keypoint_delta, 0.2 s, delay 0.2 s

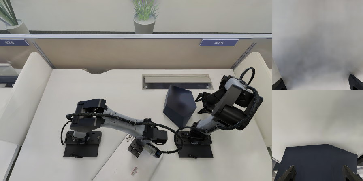R 368 763 347, -41 91 0, -2 -1 -100, 73. L 12 810 136, -13 99 -10, -57 -16 -81, 93. Camera 831, 0 86 52, 100 0 0

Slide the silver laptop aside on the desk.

R500500500500500496500500505 L483495477491485484489505480
